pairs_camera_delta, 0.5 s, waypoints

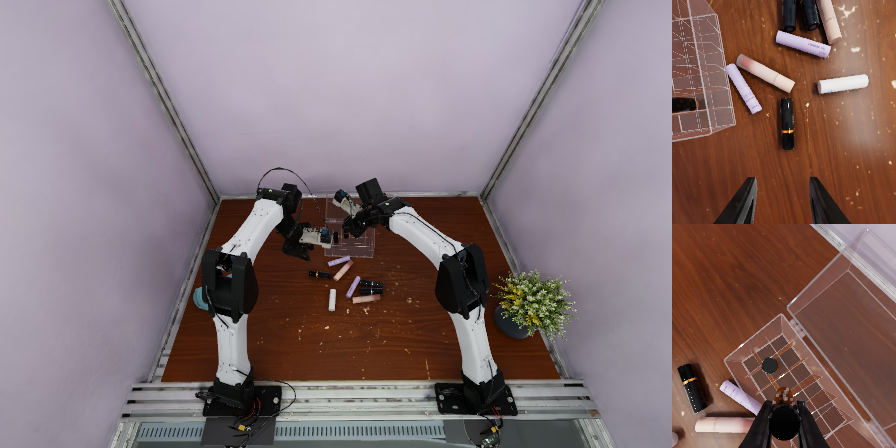R 36 4 949, -50 18 85, 62 -61 50, 18. L -85 91 890, 39 63 67, -20 77 -60, 40. Camera 872, -2 -63 -77

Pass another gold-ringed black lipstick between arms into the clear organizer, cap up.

R: position x=-2 y=+5 z=+14 rotation rx=+0.6 ry=-0.4 rz=+0.2 grip=-18 | L: position x=+1 y=+3 z=+3 rotation rx=-0.4 ry=+0.0 rz=+0.2 grip=+1
